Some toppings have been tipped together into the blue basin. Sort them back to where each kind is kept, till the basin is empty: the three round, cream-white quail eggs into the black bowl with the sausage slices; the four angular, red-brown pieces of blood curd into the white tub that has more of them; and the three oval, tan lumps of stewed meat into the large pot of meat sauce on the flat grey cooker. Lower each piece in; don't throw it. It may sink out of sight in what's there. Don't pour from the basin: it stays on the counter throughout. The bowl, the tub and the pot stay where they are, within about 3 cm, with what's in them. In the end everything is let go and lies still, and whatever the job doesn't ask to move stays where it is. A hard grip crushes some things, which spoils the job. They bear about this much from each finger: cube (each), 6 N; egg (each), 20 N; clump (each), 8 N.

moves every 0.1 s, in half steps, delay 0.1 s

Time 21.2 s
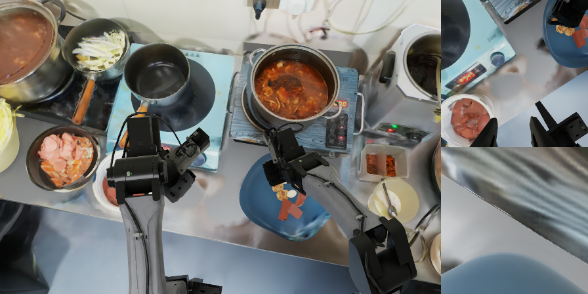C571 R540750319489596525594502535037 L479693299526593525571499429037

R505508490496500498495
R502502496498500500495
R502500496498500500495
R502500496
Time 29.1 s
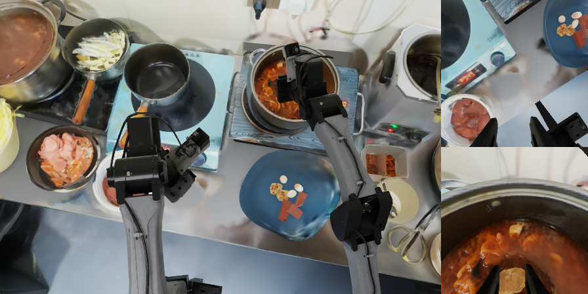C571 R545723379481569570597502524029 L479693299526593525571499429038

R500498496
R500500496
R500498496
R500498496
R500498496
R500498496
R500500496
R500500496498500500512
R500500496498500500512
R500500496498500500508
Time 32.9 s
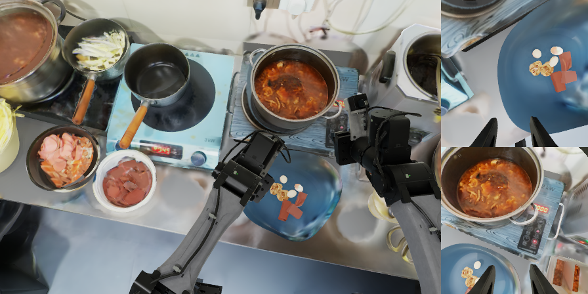C571 R573696326487577562598501520041 L523715302523594525577498436038

R527502445494490501500 L561522533512484495500
R529506441494488501500 L566524536513484493500
R542510428490490501500 L579534535513484493500
R531508443492490501500 L565524530511488493500
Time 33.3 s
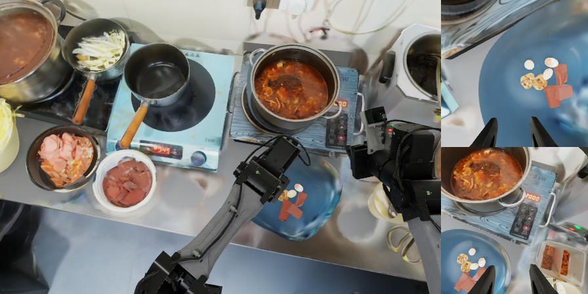C571 R580695317488578561598501519041 L532722304521594525579499439038

R527504443494488501500 L561524533513488493500
R529508439492486501500 L559526535515490491500
R540512426490488501500 L569538534513492493500
R543508422492488503500 L555528529511494493500
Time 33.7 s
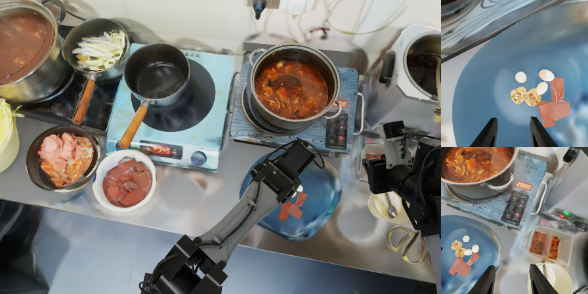C571 R588694309489579560598500518041 L540729305520594526581499441038

R539508420492486503500 L536508525511494493500
R537510422490484503500 L522488526513494491500
R535510423490484503500 L518482524513494491500
R533512423488484505500 L518484520511496493500
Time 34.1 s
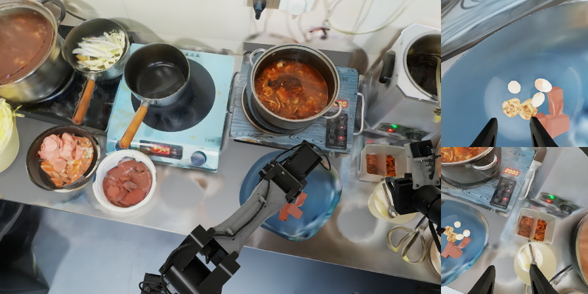C571 R599693298491580559599499517041 L543733306520594527581499441038

R526512427490482505500 L516484519511496493500
R511512443490482505500 L513486515510496495500
R502510454495482507500 L511488509508498495500
R499508462497482506500 L507492505
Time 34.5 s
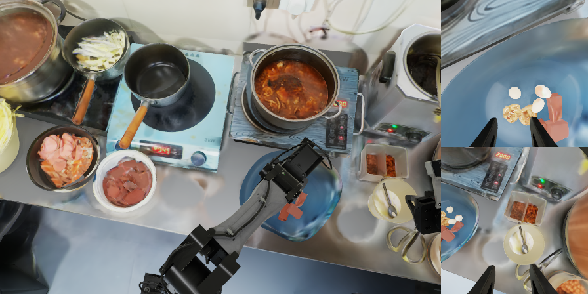C571 R607693288491583555599499517041 L544732308521593530582500443038

R501506466499486508500 L504494504
R495504470499486508500 L500494500
R492504475501486508500 L500496498
R490502479501486508500
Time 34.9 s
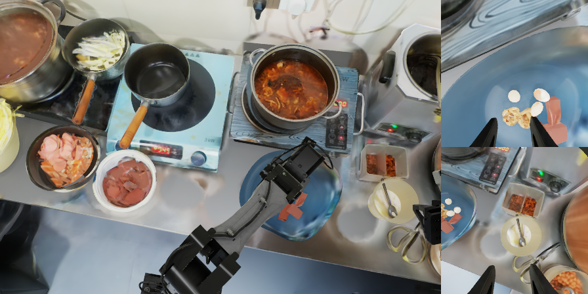C571 R611693283490584554598500518041 L545732309522592532582500443038

R490502481501488508500 L500496498
R490502481501488508500
R490500483501490508500
R489500485503490508500
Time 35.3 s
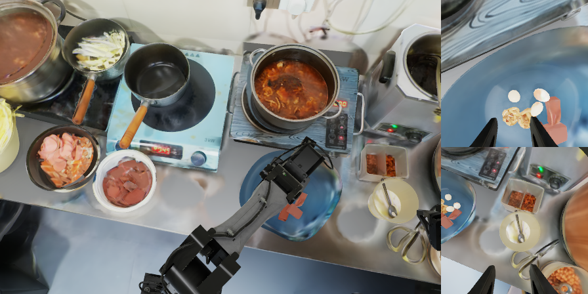C571 R613693280490584553598500519041 L545732309522592532582500443038

R485498491503490508500
R482498496503490508500
R480500498503490508500
R482500498503490508500
